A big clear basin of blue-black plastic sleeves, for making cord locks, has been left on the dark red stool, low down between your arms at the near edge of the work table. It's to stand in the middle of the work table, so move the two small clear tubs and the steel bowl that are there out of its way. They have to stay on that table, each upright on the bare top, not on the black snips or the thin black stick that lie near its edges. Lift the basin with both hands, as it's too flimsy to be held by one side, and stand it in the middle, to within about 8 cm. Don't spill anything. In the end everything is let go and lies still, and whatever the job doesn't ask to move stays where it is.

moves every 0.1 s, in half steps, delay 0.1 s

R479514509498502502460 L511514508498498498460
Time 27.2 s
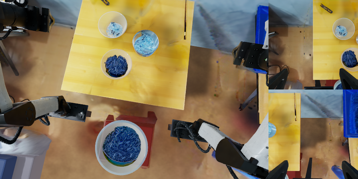C580 R592632298510585553598500482094 L420634333511587547598496483094

R460528520494502503460 L520528515495498495460
R442542529491506507462 L530544524491494491463
R440542535491512507482 L535550533488492490483
R445544538491518507490 L540552537488488488491
R447546540489520508500 L540550539490486485500
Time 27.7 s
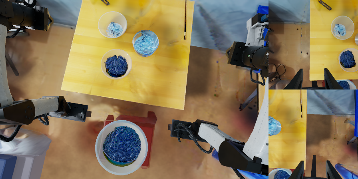C580 R581638302505588547599503484038 L424641336514590542599492485038

R447548538489522508500 L540548537490486485500
R445548538489522508500 L540548537489486483500
R443548537489522508500 L544548536488486484500
R443548539489520508500 L545550534485488482500
R443548537487520508500 L549550533485488482500
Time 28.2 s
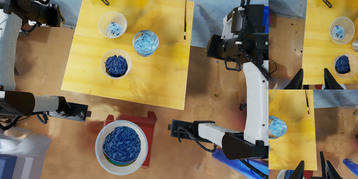C580 R568647308502592538597507477038 L430651342517592535599484494038

R443550537487520508500 L549552531485488482500
R441548537487520506500 L551554529485488482500
R439542537489520506500 L551552529485488480500
R437538539491520505500 L550554527483488480500
R437534541493518507500 L550554527483488482500
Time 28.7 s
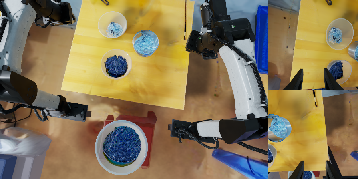C580 R554660315500597525594508467038 L437662348523594527597475504038

R437534539493518507500 L552556525483490482500
R435538540491518507500 L552556523483490482500
R433542538489516508500 L552556523481490483500
R430544534487516510500 L552558521479488483500
R432548530485516510500 L552558521479488483500
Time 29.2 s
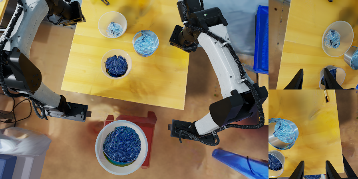C580 R543668322500598518591508460038 L444672353527594519595470512038

R431550528485516510500 L552552521481488483500
R450532517491512509500 L539530517490492485500
R456532515491510507500 L537524515490494487500
R459530512491510507500 L537522515492494487500
R460536514489508508500 L539526515490494487500
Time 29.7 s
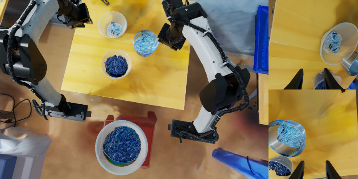C580 R534677327497599512588508452038 L449682356532594512592466522038

R467532507491506505500 L534520511492496489500
R472526502493504505500 L530514510495498491500
R476520501497502505500 L528508510499500492500
R478522501 L525510508499500494500
R480526499 L525512506497500494500
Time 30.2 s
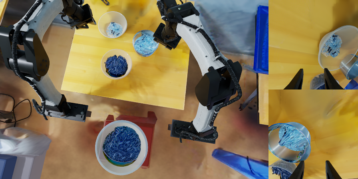C580 R530682329495599510586509449038 L452687357534593510590464525038

R481532495492500501500 L523514503495500495500
R483534492490500499500 L522518501495500495500
R484538490490500499500 L522518499495502495500
R486534490490500499500 L522518499495502495500
R488524490492500501500 L520516495493502495500
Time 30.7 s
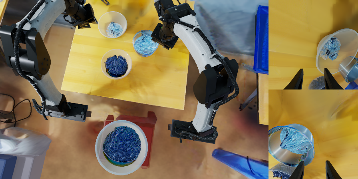C580 R528685331495599510586510449038 L453688359535593511590463525038

R490522487492500499500 L515516492493502497500
R490520485492500499500 L515512492493502497500
R491520483492500499500 L515510492493502497500
R491520483490500499500 L515510490493502497500
R493520483490500499500 L513510490493502497500
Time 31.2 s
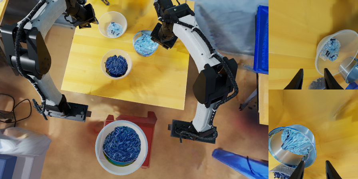C580 R528686331494599510585510449038 L454689359535593511590463525038

R494516485492500499500 L511508490493500497500
R496510488494500499500 L507506493
R499504492 L503502495
L501502496
R504500497
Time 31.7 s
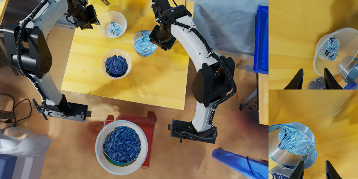C580 R527688330494600508585509449038 L456690359537593509589462526038

R504500497
R504500497
hold
R504498497
R504498497
R502498498
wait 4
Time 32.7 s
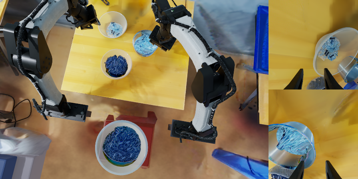C580 R527688329495600507585508448038 L456690359537593509589462526038

R500496502
R500496502
R496518501 L510520501
R492542499 L522538501
R490560499 L527556502
R486570504 L527564508
R484550512507500503500 L514544514
R484536516509500505500 L509526517506498499500
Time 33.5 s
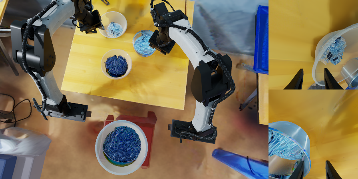C580 R527695327496600503585505448038 L460698357536593505589464526038

R486524516509500505500 L505514520508498499500
R488518512508500503492 L504510516508498499492
R489516510507500503492 L502510512506498499492
R491514507 L501508508
R493514505 L499506508
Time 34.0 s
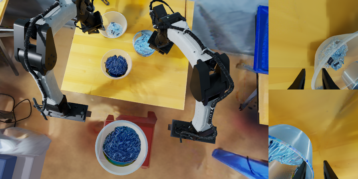C580 R526698328495600505585507448030 L461700358537593507589463526030

R493512505 L499504506
R492512503 L499506504
R493508505504500501490 L499504504502500502490
R494504503502500502490 L499502504502500502490
R496500503502500500494 L499500504500500502495
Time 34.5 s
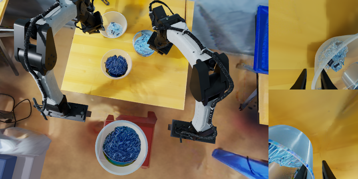C580 R526699328495600506585508448024 L461701358537592508589462526023

R498500502
hold
hold
R502500500500500500480 L498496502502500502480
R502500500500500500480 L499496504502500502479
